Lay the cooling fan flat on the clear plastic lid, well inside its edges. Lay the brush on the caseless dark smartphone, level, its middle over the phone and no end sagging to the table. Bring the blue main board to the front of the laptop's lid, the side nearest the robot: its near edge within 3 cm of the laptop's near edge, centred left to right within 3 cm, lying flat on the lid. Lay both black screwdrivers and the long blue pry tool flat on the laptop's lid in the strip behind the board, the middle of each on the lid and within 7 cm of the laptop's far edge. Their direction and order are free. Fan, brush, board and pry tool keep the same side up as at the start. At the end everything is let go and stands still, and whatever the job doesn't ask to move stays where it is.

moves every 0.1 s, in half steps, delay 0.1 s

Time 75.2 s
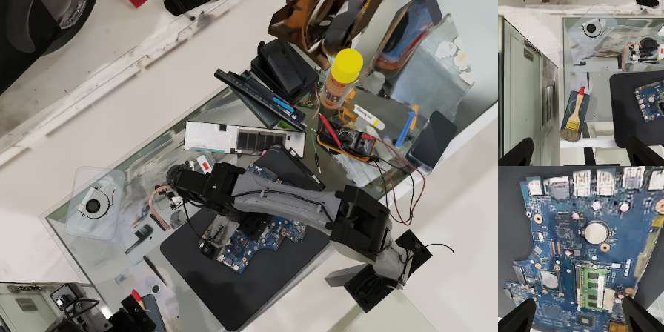C575 R498770290514599490418517555086 L440714239471589536578500562091

R464504541515498513500
R467504535514498512500
R468504533511498512500
R468504533511498512500
R467504532511498512500
R468504530511498512500
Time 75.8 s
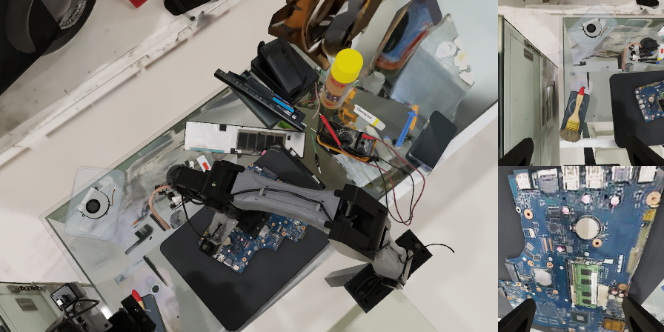C575 R497770292513599492418515556086 L440714239471589536578500562091

R468504530511500512500
R468504530511500512500
R468504530511500512500
R468504530511498512500
R468504530511500512500
R468504530511500512500
R464504535514498515500
R459506538515496519500
R457506540515496519500
R457506540517494520500
R459506541517494520500
R462506541518494519500
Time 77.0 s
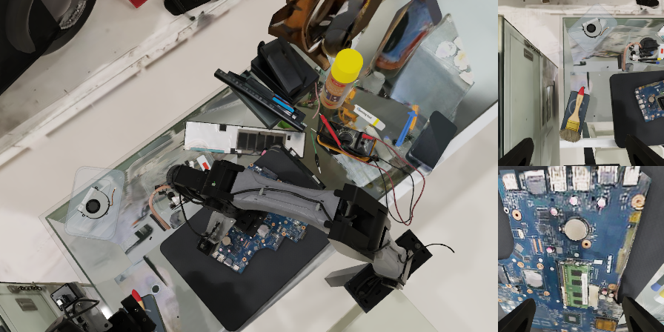C575 R494770293509599495417510554086 L440714239471589536578500562091

R466510539517496517500
R467514538517496517500
R471514536515496516500
R471514533514496515500
R474514533514498515500
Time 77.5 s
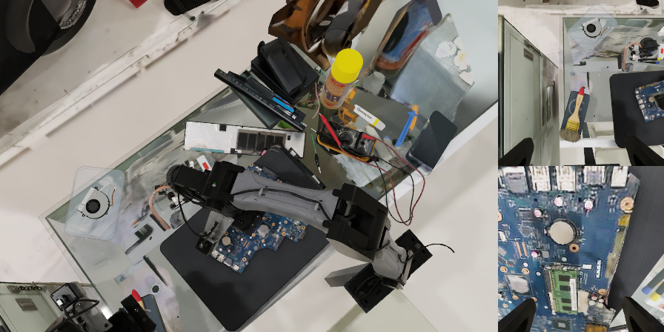C575 R493772294506600496415507553086 L440714239471589536578500562091

R474514533512498513500
R476516530514500512500
R475516531514500512500
R476518530512500511500
R476520530512500511500
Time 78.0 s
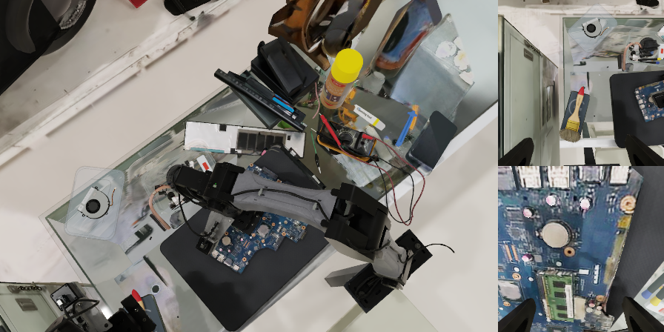C575 R492775295505600497415505552086 L440714239471589536578500562091

R478522528512500511500
R479524527512500511500
R478524528512500511500
R475524529512500511500
R475522529512500511500
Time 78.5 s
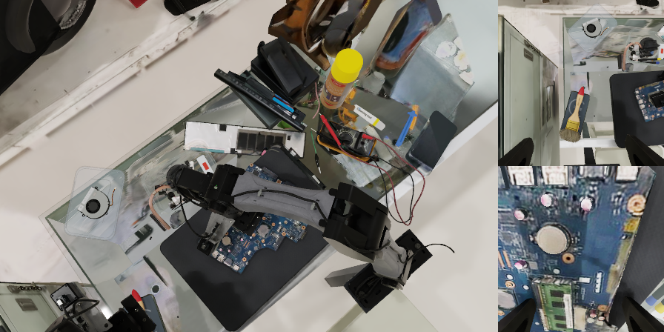C575 R492777295504600497415505552086 L440714239471589536578500562091

R475526529512500511500
R500500500500500500500
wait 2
R496502507
R492504509
R491506508
